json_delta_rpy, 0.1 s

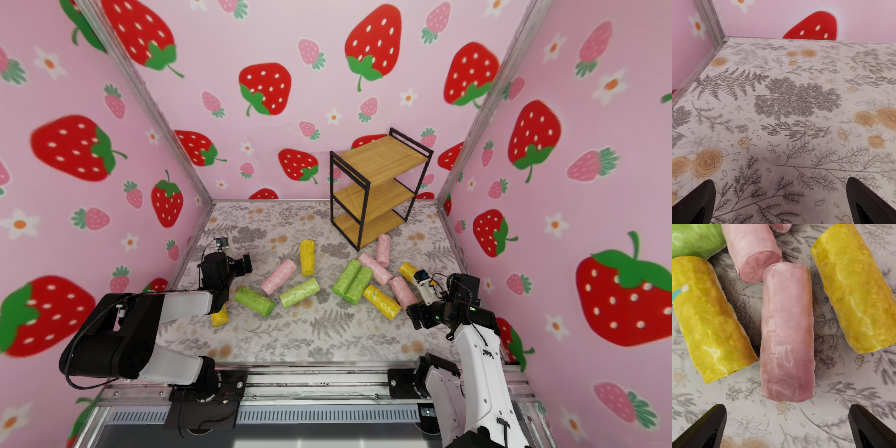R 189 -323 94, 44 15 -89, 34 -94 1, 83. L 383 323 84, 86 18 -48, 17 -98 -5, 94. Camera -52 -56 799, 64 0 -77, -1 -100 0

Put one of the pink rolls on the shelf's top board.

{"right": {"position": {"x": 2.6, "y": -0.5, "z": -10.0}, "rotation": {"roll": -0.1, "pitch": -0.1, "yaw": 0.3}, "grip": 0.90}}
